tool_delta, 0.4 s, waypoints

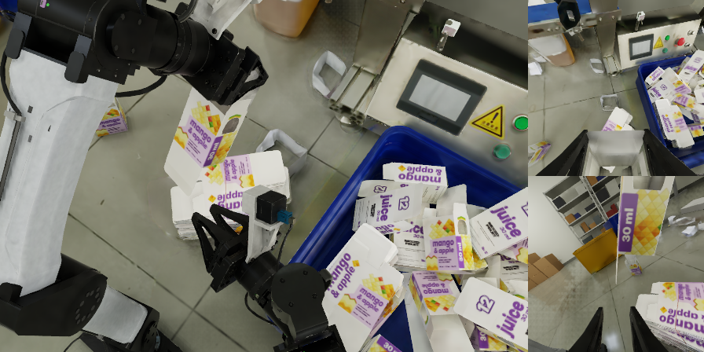R -78 561 229, -68 2 74, 64 51 58, 32. L -27 415 376, 53 72 44, 66 -3 -75, 63. Camera 802, 0 89 46, 100 0 0

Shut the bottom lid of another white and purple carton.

R502501509499499501499 L500500499500500500498
